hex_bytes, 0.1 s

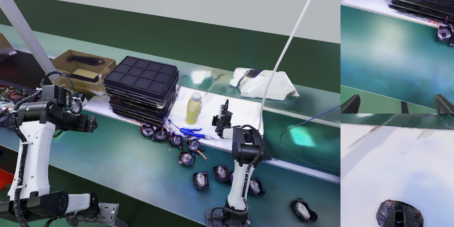R 356 815 670, 14 48 87, 99 0 -15, 10. L -353 552 396, 4 88 47, 100 0 -7, 94. Camera 844, 2 76 65, 100 -3 0

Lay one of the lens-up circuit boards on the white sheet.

8068047FC800800800FFF8008008008008008000B0
